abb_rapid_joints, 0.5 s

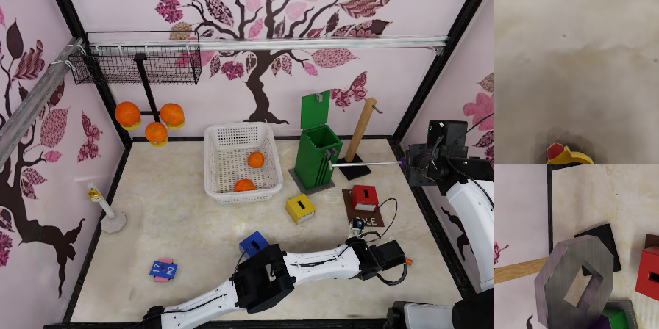R joints -7 75 77 -46 10 83, 359 -373 292, 69 -25 -68, -71 -3 -71, 24. L joints -75 152 133 -51 -25 -58, 216 -238 20, 51 -18 -84, -24 -97 6, 45. Camera -139 77 873, 65 -1 -76, -2 -100 -1
T_ROB_R: MoveAbsJ [-7.3,74.5,77.4,-46.5,9.6,82.9], vmax, fine, tool0;
T_ROB_R: g_MoveTo 23.9;
T_ROB_L: MoveAbsJ [-75.5,152.0,133.2,-51.5,-25.4,-58.3], vmax, fine, tool0;
T_ROB_L: g_MoveTo 45.2;

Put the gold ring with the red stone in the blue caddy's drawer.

T_ROB_R: g_MoveTo 0.0;
T_ROB_L: MoveAbsJ [-74.7,152.2,133.1,-50.2,-23.9,-57.6], vmax, fine, tool0;
T_ROB_L: g_MoveTo 46.1;
